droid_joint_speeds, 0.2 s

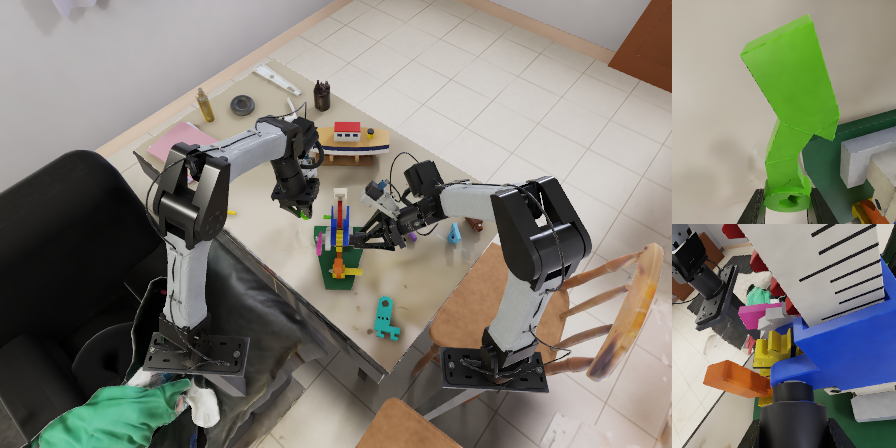R joints 24 105 56 -22 -64 -39, 250 -32 89, -24 87 -42, 89 2 -46, 36. L joints -25 119 93 -66 14 -16, 331 108 60, -14 -20 -97, -14 -97 22, 25. Camera -189 0 857, 53 3 -85, 5 -100 -1

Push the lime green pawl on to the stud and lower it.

[0.00, 0.00, 0.00, 0.00, 0.00, 0.00, 1.00, 0.13, -0.17, -0.10, 0.29, 0.31, 0.47, 1.00]
